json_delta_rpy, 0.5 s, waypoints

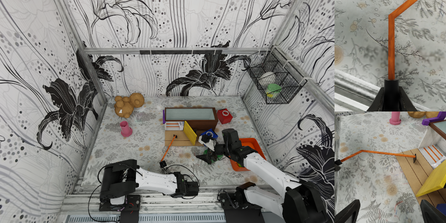R 224 -115 140, 29 78 -56, 93 -36 0, 88. L 91 65 44, 44 17 -88, 38 -92 2, 17. Camera -146 69 908, 64 -1 -77, -2 -100 0

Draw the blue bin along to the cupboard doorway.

{"right": {"position": {"x": -0.3, "y": -0.2, "z": 0.1}, "rotation": {"roll": -0.2, "pitch": 0.2, "yaw": -0.7}, "grip": 1.00}, "left": {"position": {"x": -3.7, "y": 20.1, "z": -2.0}, "rotation": {"roll": 4.5, "pitch": 1.0, "yaw": 0.1}, "grip": 0.00}}
